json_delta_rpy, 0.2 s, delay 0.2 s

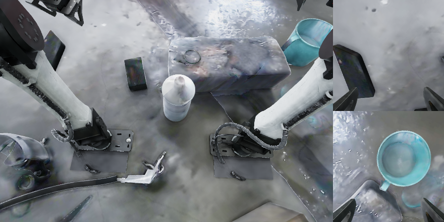R 362 -410 200, 18 -27 -94, -59 -80 12, 94. L 353 342 173, 11 3 -99, -31 -95 -6, 93. Camera -78 4 547, 33 3 -94, 4 -100 -1

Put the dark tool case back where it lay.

{"left": {"position": {"x": 4.2, "y": 25.5, "z": -12.8}, "rotation": {"roll": -0.2, "pitch": 1.0, "yaw": 1.9}, "grip": 1.00}}
